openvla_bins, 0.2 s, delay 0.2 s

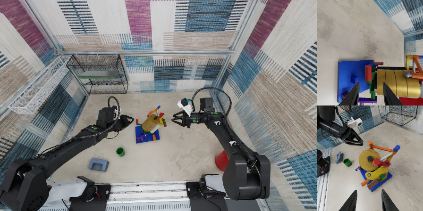R 88 71 672, -91 5 42, 34 -50 80, 36. L -173 95 742, 53 -9 84, 69 -53 -49, 35. Camera 794, -1 -62 -78

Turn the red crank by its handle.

125 128 127 115 140 147 103 128 127 128 128 128 128 101
